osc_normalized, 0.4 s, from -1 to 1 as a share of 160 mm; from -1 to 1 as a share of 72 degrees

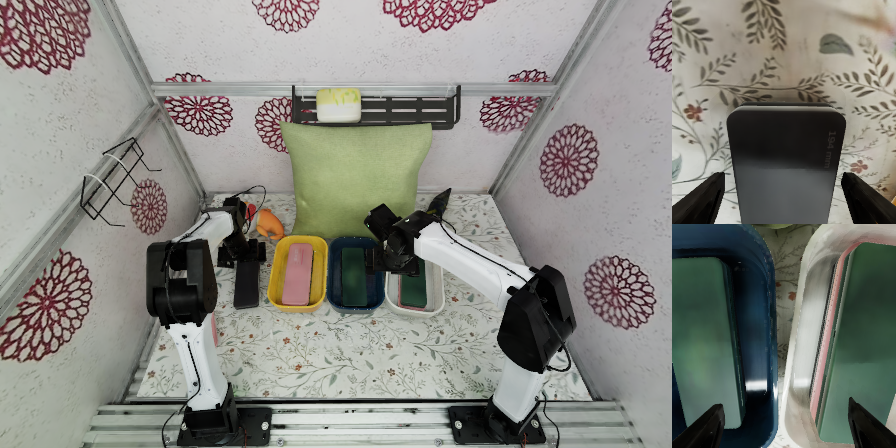R 341 -90 120, 23 -2 -97, -5 -100 1, 85. L 421 336 27, 8 1 -100, 14 -99 0, 86. Camera -57 58 793, 64 0 -77, -1 -100 0

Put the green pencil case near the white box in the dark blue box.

[-0.196, -0.696, 0.062, -0.002, -0.042, 0.010, -0.99, 0.001, -0.001, -0.026, 0.000, 0.000, 0.000, -1.00]
